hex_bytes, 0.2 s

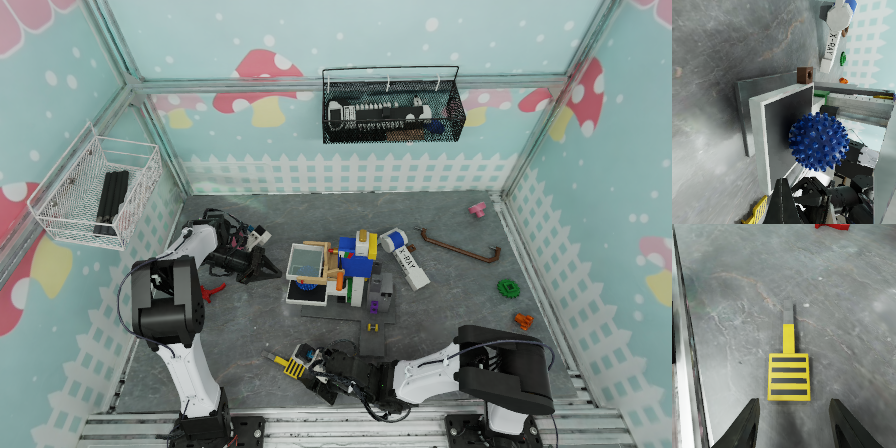R -65 847 247, -74 57 35, 42 -1 91, 52. L -152 772 465, 82 57 1, 57 -82 -10, 0. Camera 892, 0 77 63, 100 0 0

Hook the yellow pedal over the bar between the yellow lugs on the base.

7FC7DB8CF8197E67F973D800800800800800800FFF
